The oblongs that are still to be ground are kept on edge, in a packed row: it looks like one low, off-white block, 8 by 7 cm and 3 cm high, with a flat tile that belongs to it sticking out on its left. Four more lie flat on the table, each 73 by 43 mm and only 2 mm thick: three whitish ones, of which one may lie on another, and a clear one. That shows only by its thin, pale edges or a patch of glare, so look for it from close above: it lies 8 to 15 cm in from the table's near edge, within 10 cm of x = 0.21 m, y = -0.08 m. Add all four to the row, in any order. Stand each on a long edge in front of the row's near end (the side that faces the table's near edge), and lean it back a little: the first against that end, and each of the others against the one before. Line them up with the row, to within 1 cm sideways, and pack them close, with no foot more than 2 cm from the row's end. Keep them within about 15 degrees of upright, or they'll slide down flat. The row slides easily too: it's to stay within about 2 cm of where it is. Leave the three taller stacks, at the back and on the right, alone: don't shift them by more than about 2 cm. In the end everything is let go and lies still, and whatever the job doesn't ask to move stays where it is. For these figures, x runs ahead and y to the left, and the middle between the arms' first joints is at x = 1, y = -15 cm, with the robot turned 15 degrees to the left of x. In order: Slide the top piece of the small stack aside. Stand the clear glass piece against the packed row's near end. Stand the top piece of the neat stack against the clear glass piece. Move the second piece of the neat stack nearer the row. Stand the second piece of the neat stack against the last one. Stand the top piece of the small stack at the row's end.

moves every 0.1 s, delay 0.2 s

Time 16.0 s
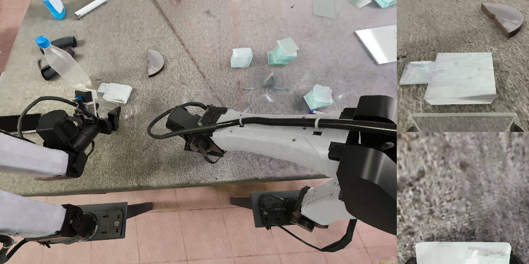C569 R512643293505598520599498483073 L429634325517541589598498482073

R500500502 L501496499
R500500502 L501496499
R500499502 L501496499
R500499502 L501496500
R500499502 L500496500
L500496500
L501496500
L501496500
L501496500
L501496500
L501496500
L501496499
L500496500
L500496500
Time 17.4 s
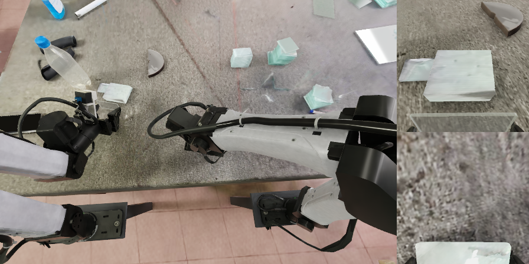C569 R512644293506598520599498483073 L429634324517541589598498482073

L501496501
L501496501
L501498503
L501500506
L501504511
L500509514500499500500
L499506515
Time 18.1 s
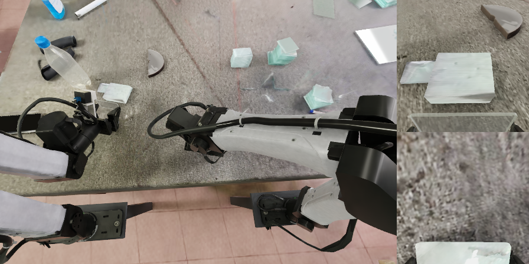C569 R512644293506598520599498483073 L429634324517540590598498482073

L500503516
L499502515
L499503516
L499503514
L500502514
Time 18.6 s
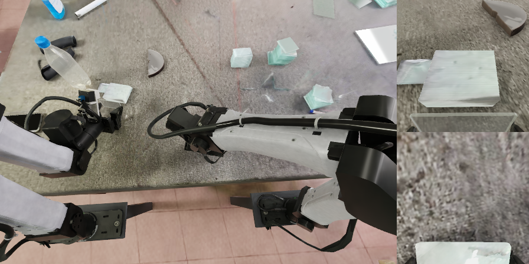C569 R512644293506598520599498483073 L430637327518541589598497482073

L500502514
L500501513
L499501512
L499500510
L499500509
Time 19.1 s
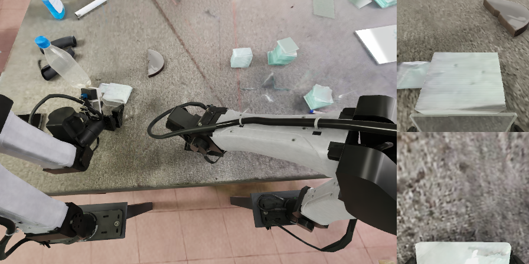C569 R512643293506598520599498483073 L430638330518541590598497482073

L499499508
L499499508
L499499508
L499499508
L499499508
L499499508
L499499508
L500500506
L500501503
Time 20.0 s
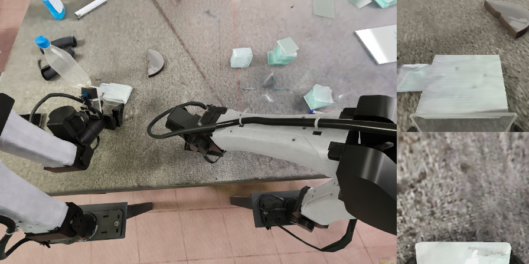C569 R512643293505598520599498483073 L430638331517540590598498482073

L500501502
L500500503
L500501503
L500501502
L500501502
L500500502
L500500502
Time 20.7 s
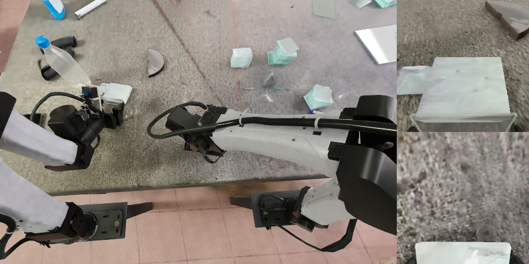C569 R512643293505598520599498483073 L430638332517540590598498482073

L500500502
L500500502
L500500502
L500500502
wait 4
R500499500500500500519 L500499500499500500519
R500497500500500500519 L500499499499500501519
R499488501500500500512 L498496494495498501511
R499479501 L497491489492497502500
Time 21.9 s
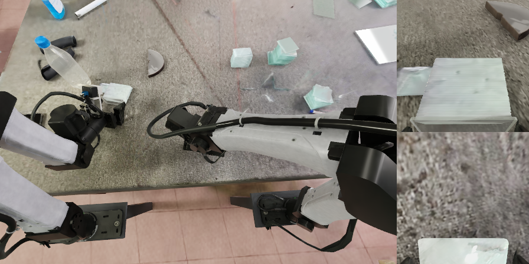C569 R512643293505598520599498483091 L430639332517541590598498482090

R501468502 L493481484490495503500
R503459503502501502500 L489476481488494504500
R515460505503504503500 L484479479487493504500
R526466508503507504500 L480479483487493505500
R526478507502506502500 L483482491493495504500
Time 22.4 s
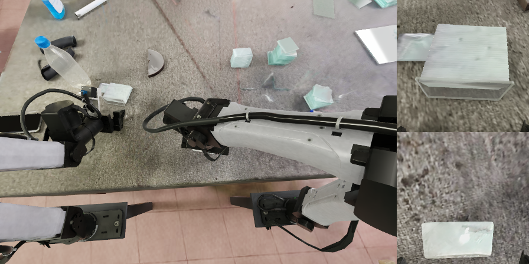C569 R513633293507598519598496483091 L428639322512563577599495489090

R535490503500507500500 L482483494495495504500
R543500498499507498500 L482487490492495503500
R552502497498508498500 L481488487490495503500
R539500497499505499500 L484486495495496503500
R539501496499504499500 L484486495495497503500
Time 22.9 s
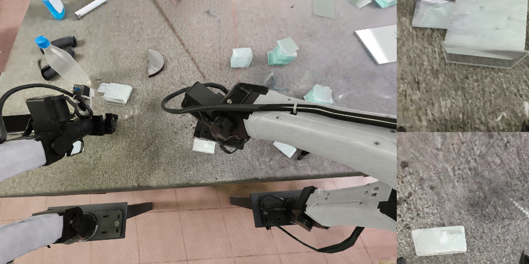C569 R526627297507598520595499470091 L423636315506578563600496496090

R543503495498504499500 L484489490492496502500
R550503496498506499500 L482488487490496502500
R536502496498503499500 L485487493495497503500
R535503495498503499500 L484487494495497503500
R540505494497503499500 L484489489491496502500
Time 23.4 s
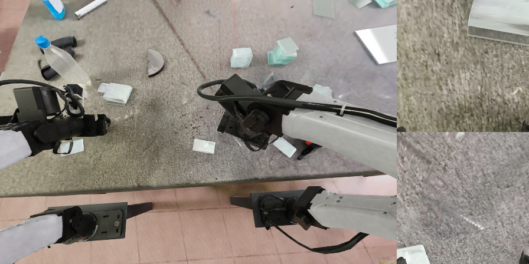C569 R541626299509597520591500459091 L419635311502586550600496502090

R547504494497505500500 L481488487489495501500
R535503493497502500500 L485489492493497502500
R533504492497502500500 L485492491493497501500
R537506491496502500500 L485496486489497500500
R544506491496504501500 L483496484487496500500
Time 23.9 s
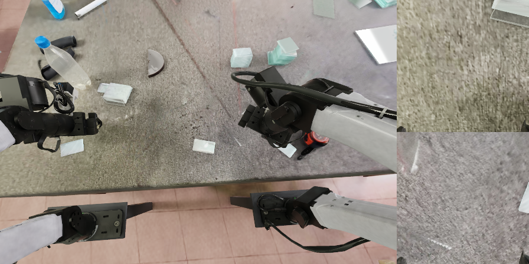C569 R556625301512597520587499450091 L415632306500593538600497507090

R532505491497501501500 L486496490491497501500
R530506491497501501500 L486496489491497501500
R533507492497502501500 L484496484488496500500
R540507493497504502500 L482496482486495499500
R526506493497500502500 L486496489491497500500
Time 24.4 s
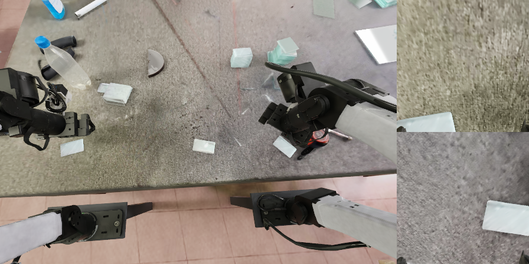C569 R572625301515597517580498440091 L410631300500598520599497514090

R522512492498499502500 L486497487489497499500
R520517493498499502500 L485498483485496498500
R520518491497500502500 L484499484486496498500
R511522491497499502500 L487502488487496498500
R503525490496498503500 L490503489487496498500
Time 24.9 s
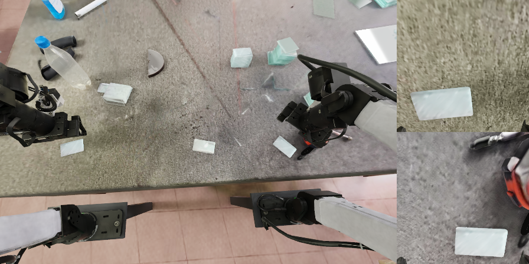C569 R585627302516597517575499434091 L405630295502600502598498520090

R500526488495498503500 L492505490487496498500
R499522488496498503500 L493504491490497499500
R498518489496498503500 L494505493491496499500
R497516489496498502500 L495505494491496498500
R497515490496498502500 L496507494491495498500
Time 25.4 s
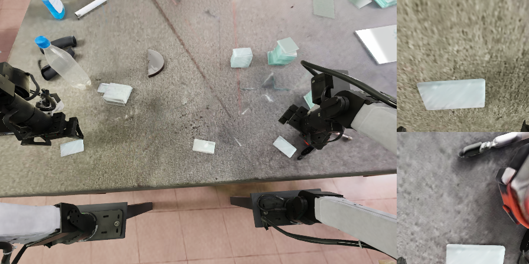C569 R587633303516597517575499434091 L403632293505599487597499523090

R497515489497498502500 L497507494491495498500
R497513489497498502500 L497505494492495498500
R497511488496498502500 L497504495493496498500
R497509490497498502500 L497502495495497499500
R497509490497498502500 L498500495497497500500
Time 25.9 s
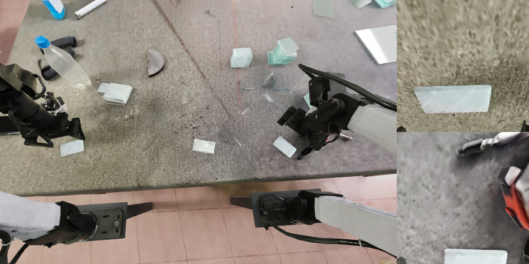C569 R587635303516597517575499434091 L403635293508597476596498527090

R497509490497498502500 L498499495497497500500
R497509490497498502500 L498499495498498500500
R497509490497498502500 L498499495
R497507492497499502500 L498499494
R498504495 L498499494
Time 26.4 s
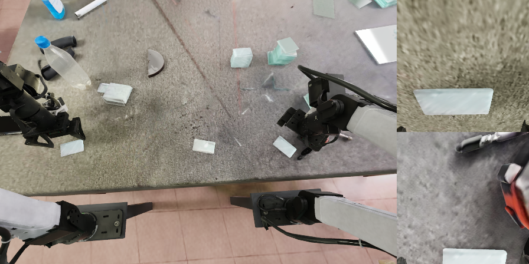C569 R586636301515598515576498435091 L402636293508597476596499528090

R499502498 L499499494
R500502498 L499499494
R500502498 L499499494
R500501498 L498499494
R500501498 L498499494
R500501498 L499499495
R500501498 L499499495
R500501498 L499499495
R500501498 L499499495
R500501498 L499499495
R500501498 L499499495
L499499496
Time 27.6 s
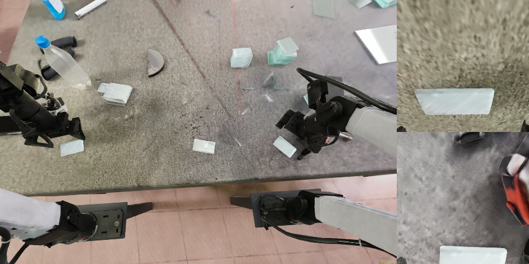C569 R586637300514598514576498435091 L402636293508597475596499528090

L499500497
hold
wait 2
R497500494
R495499489500501500500
R493498488
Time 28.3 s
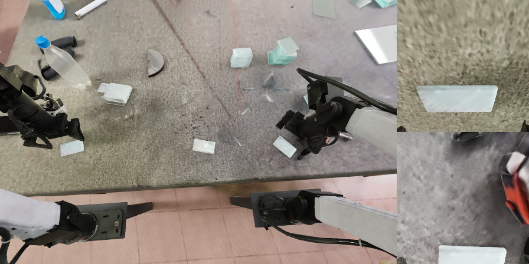C569 R586637300514598513576498435091 L402635292508596475596499529090

R493495491503503500500
R493495494503503500500
R494496495503503500500
R494497496503503500500
R494497496503502499500
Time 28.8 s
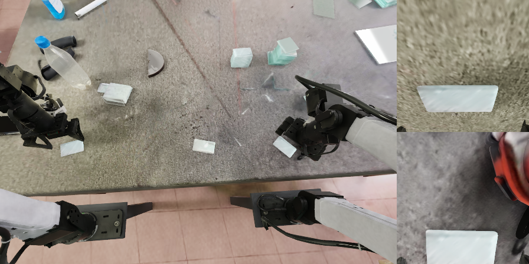C569 R585637294514598512575497434091 L402635292509596475596499529090

R494497495502503499500
R496497497502503499500
R498497499502503499500
R499497501503502499500
R499497502503501499500
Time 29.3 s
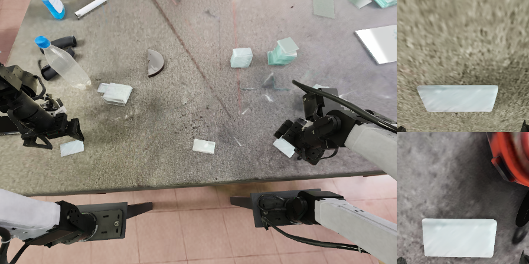C569 R583638292513598511574498432091 L402635292509596475596499529090

R499497503
R499497503
R499497503
R499497503
R499496504503501499500
R499496504503501499500
R499497504
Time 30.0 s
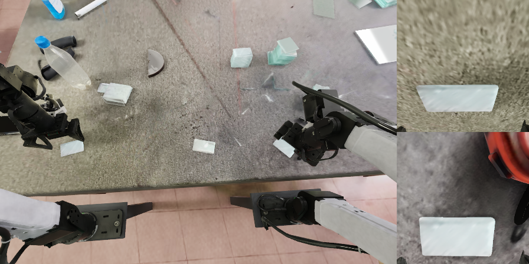C569 R583638291513598512573498432091 L402636292509596474596499529090

R499497503
R499497503
R499497504
R499497503
R500497503
R500497503
R500497503
R500497503
R500497503
R500498503
R500499503
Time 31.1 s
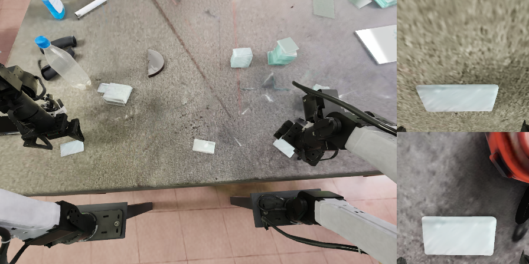C569 R583637291513598513573499432091 L402636292509596474596499529090

R500499502
R500499502
R501499502
R501499502
R500506503500500499500 L501507495499500499500
